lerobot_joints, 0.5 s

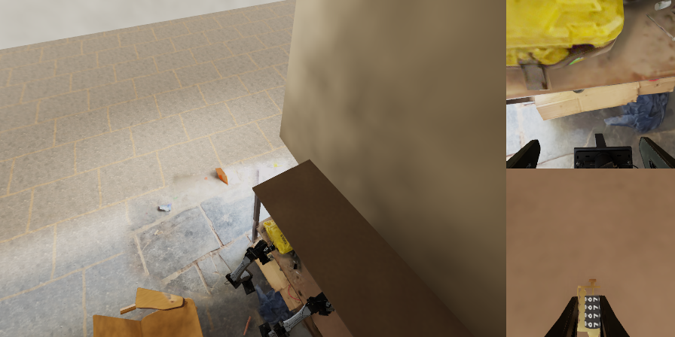R joints 9 100 111 -66 29 34, 430 -236 355, 56 -41 -72, -57 -82 2, 21. L joints 22 62 91 -91 11 20, 190 263 367, 49 -1 -87, -1 -100 0, 92. Camera -125 -211 2218, 24 55 -80, 92 -40 0
{"right_j1.pos": 8.6, "right_j2.pos": 100.2, "right_j3.pos": 111.0, "right_j4.pos": -66.2, "right_j5.pos": 29.0, "right_j6.pos": 33.8, "right_grip.pos": 22, "left_j1.pos": 22.1, "left_j2.pos": 62.0, "left_j3.pos": 91.3, "left_j4.pos": -91.4, "left_j5.pos": 11.0, "left_j6.pos": 19.6, "left_grip.pos": 100}

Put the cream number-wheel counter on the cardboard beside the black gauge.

{"right_j1.pos": 23.3, "right_j2.pos": 75.8, "right_j3.pos": 85.2, "right_j4.pos": -60.3, "right_j5.pos": 24.7, "right_j6.pos": 26.0, "right_grip.pos": 11, "left_j1.pos": 22.1, "left_j2.pos": 62.0, "left_j3.pos": 91.3, "left_j4.pos": -91.4, "left_j5.pos": 11.0, "left_j6.pos": 19.6, "left_grip.pos": 100}
